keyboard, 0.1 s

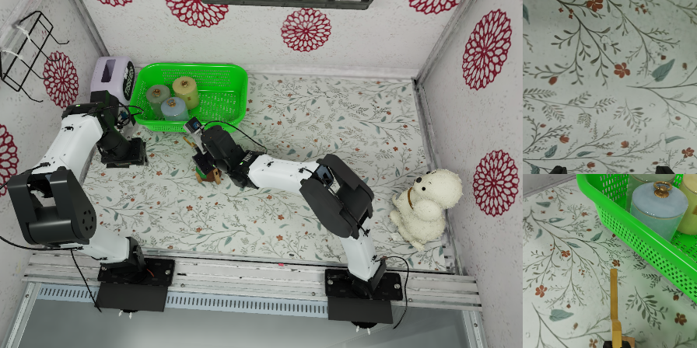R -182 774 505, -64 50 58, 67 -1 74, 5. L -353 790 460, 10 99 10, 99 -11 5, 55. Camera 912, 0 88 48, 100 0 0

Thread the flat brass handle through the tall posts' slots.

R> d1 s1 x4
